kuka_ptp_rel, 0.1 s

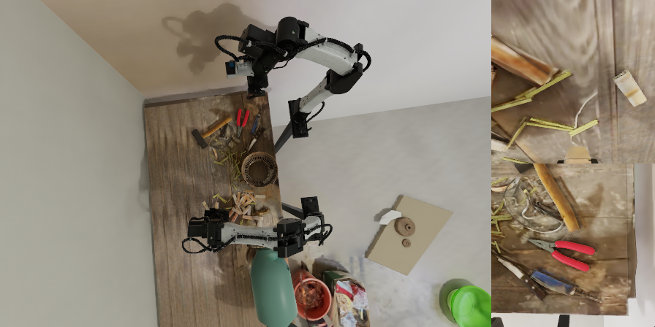R joints -12 78 97 -85 -6 -12, 272 -299 303, 43 1 -90, 3 -100 0, 94. L joints -5 127 106 -61 17 -85, 458 173 72, 12 -30 -95, 97 -17 17, 14. Camera 313 93 960, -1 -14 -99, -100 9 0

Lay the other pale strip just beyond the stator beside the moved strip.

L: PTP_REL {A1 0.03, A2 1.68, A3 1.15, A4 -0.45, A5 -0.03, A6 0.26}
L: GRIP(9.0)
